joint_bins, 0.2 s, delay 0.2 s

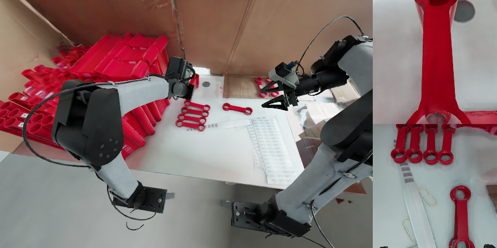R joints -18 126 116 -95 -50 -109, 402 -227 168, 8 77 -63, 99 -11 0, 74. L joints -17 109 76 -16 -2 -1, 485 92 97, 64 -16 -75, -25 -97 -1, 35. Camera 43 2 551, 48 13 -87, 13 -99 -8

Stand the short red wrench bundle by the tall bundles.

128 127 126 130 128 130 206 127 136 126 138 123 125 0
